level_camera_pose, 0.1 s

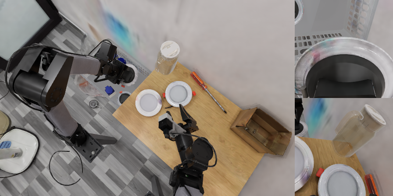R 100 584 112, -19 27 94, 75 -58 32, 54. L -115 766 336, 40 89 21, 50 -41 77, 52. Camera 715, 0 96 27, 100 0 0
R525646278481527594575442532054 L471691334540589521550459577052

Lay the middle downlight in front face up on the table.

R520644278476524594586461532054 L473676333556579526549443566012
